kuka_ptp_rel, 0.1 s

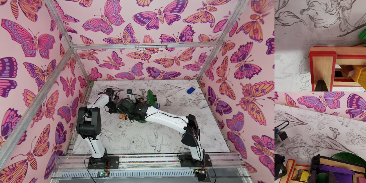R joints 65 119 114 -48 50 36, 331 102 237, 85 3 -53, 12 -98 13, 17. L joints -4 107 76 -56 24 -4, 341 209 61, 0 -41 -91, -1 -91 41, 0. Camera -105 73 888, 62 0 -78, -2 -100 -1

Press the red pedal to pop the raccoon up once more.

R: PTP_REL {A1 -0.15, A2 -0.29, A3 -1.06, A4 0.67, A5 0.00, A6 0.84}
R: GRIP(14.1)
